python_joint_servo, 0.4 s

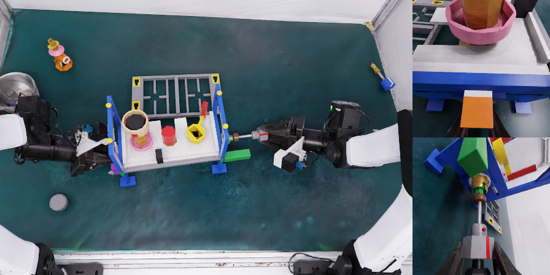R joints -3 110 35 26 -69 -110, 329 -164 49, 29 92 -27, 53 8 85, 35. L joints 8 102 45 -32 54 89, 277 209 37, 13 -80 -58, -99 -16 0, 21. Camera -14 21 724, 44 -5 -90, -2 -100 5
right.servo_j([-0.044, 1.915, 0.611, 0.459, -1.199, -1.915])
right.gripper.move(0.035)
left.servo_j([0.145, 1.777, 0.782, -0.566, 0.941, 1.549])
left.gripper.move(0.021)

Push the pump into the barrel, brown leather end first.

right.servo_j([-0.007, 1.908, 0.620, 0.456, -1.168, -1.892])
right.gripper.move(0.000)
left.servo_j([0.142, 1.776, 0.785, -0.566, 0.936, 1.549])
left.gripper.move(0.000)
